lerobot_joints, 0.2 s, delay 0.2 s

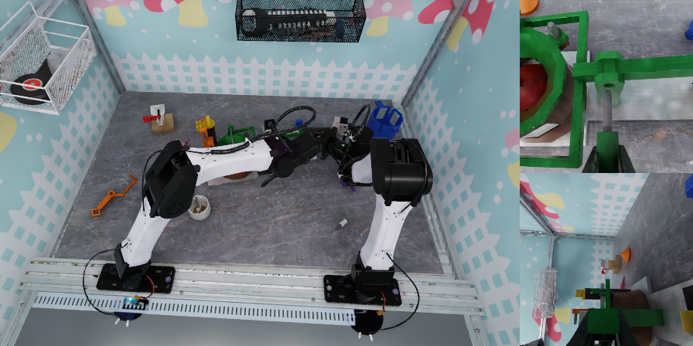R joints 2 115 46 63 -51 80, 449 -158 123, 60 80 -7, 3 -11 -99, 16. L joints -58 125 106 -54 -42 -66, 350 -41 113, 67 17 -72, 25 -97 0, 15. Camera -198 -32 845, 56 2 -83, 5 -100 1
{"right_j1.pos": 2.0, "right_j2.pos": 115.1, "right_j3.pos": 45.9, "right_j4.pos": 62.8, "right_j5.pos": -51.1, "right_j6.pos": 79.7, "right_grip.pos": 17, "left_j1.pos": -57.9, "left_j2.pos": 124.6, "left_j3.pos": 105.6, "left_j4.pos": -54.2, "left_j5.pos": -41.8, "left_j6.pos": -65.7, "left_grip.pos": 16}

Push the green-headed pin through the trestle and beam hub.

{"right_j1.pos": 2.0, "right_j2.pos": 115.1, "right_j3.pos": 45.9, "right_j4.pos": 62.8, "right_j5.pos": -51.1, "right_j6.pos": 79.7, "right_grip.pos": 0, "left_j1.pos": -57.5, "left_j2.pos": 125.0, "left_j3.pos": 105.9, "left_j4.pos": -53.6, "left_j5.pos": -41.7, "left_j6.pos": -65.1, "left_grip.pos": 0}
